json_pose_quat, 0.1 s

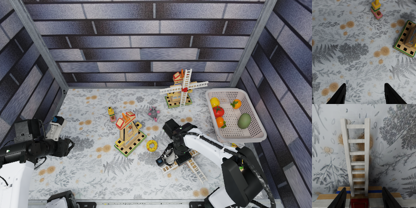R 209 -164 62, 1 1 -100, 88 48 1, 51. L 218 322 206, 56 -11 -82, -18 -98 0, 57. Camera -120 -59 874, 64 0 -77, 0 -100 0
{"right": {"position": [0.209, -0.164, 0.062], "rotation": [0.001, -0.509, -0.861, -0.008], "gripper": 0.051}, "left": {"position": [0.218, 0.322, 0.206], "rotation": [0.028, 0.950, -0.087, 0.297], "gripper": 0.057}}

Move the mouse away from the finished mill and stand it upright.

{"right": {"position": [0.243, -0.150, 0.083], "rotation": [-0.033, -0.647, -0.759, -0.069], "gripper": 0.041}}
